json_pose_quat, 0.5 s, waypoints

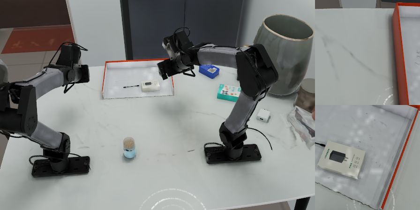R 331 -118 163, 66 25 -71, 38 -92 3, 91. L 329 245 165, 79 -5 -61, -3 -100 5, 33. Camera -735 3 967, 73 -4 -68, -8 -100 -2
{"right": {"position": [0.331, -0.118, 0.163], "rotation": [0.061, -0.905, -0.184, -0.378], "gripper": 0.091}, "left": {"position": [0.329, 0.245, 0.165], "rotation": [0.029, 0.898, -0.003, 0.440], "gripper": 0.033}}

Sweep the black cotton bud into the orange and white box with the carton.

{"right": {"position": [0.324, -0.115, 0.168], "rotation": [0.077, -0.903, -0.195, -0.375], "gripper": 0.092}, "left": {"position": [0.332, 0.244, 0.166], "rotation": [0.026, 0.901, -0.010, 0.432], "gripper": 0.034}}
